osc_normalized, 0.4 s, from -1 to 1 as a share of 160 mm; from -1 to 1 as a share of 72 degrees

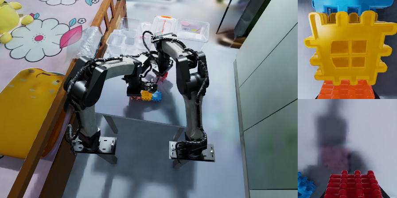R 392 -76 51, -1 0 -100, 83 -56 0, 49. L 277 60 24, -1 0 -100, -100 -1 1, 49. Camera -167 -38 828, 46 3 -89, 6 -100 0

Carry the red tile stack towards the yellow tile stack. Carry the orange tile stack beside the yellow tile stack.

[0.000, 0.000, 0.000, 0.000, 0.000, 0.000, 0.20, -0.007, -0.033, -0.025, 0.000, 0.000, 0.000, 0.19]
